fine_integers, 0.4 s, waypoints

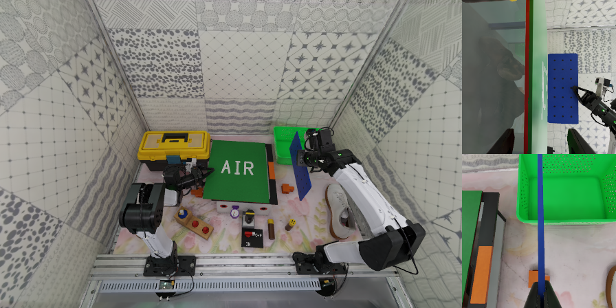R 360 -248 260, 65 -3 -76, -5 -100 -1, 5. L 354 153 147, 43 -90 -8, -2 -10 99, 50. Camera -132 80 886, 63 -2 -77, -1 -100 2
36046,-24779,26041,29391,-851,10800,499,35410,15284,14717,16361,3263,3862,4978

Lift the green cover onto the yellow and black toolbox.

36042,-24754,26037,29406,-844,10800,0,35421,15285,14722,16359,3296,3833,0
